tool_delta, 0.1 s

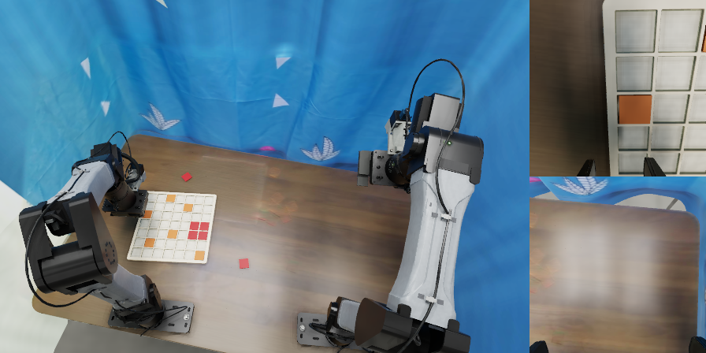R 264 534 356, 4 89 45, 100 0 -9, 92. L -343 782 382, -1 100 8, 100 1 -5, 32. Camera 836, 2 84 55, 100 -2 0

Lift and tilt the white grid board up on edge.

L498494513501497501498
